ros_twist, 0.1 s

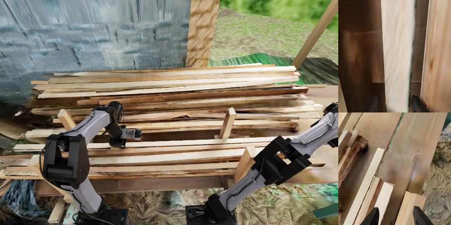R 213 -703 246, 21 -53 -82, -93 -37 1, 45. L 319 165 83, 3 -15 -99, -100 1 -3, 43. Camera -122 -49 807, 66 -3 -75, -4 -100 0

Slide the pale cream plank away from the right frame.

right_twist: {linear: {x: 0.000, y: 0.000, z: 0.000}, angular: {x: 0.00, y: 0.00, z: 0.00}}
right_gripper: {position: 0.045}
left_twist: {linear: {x: -0.001, y: 0.000, z: -0.020}, angular: {x: 0.01, y: 0.09, z: 0.00}}
left_gripper: {position: 0.043}
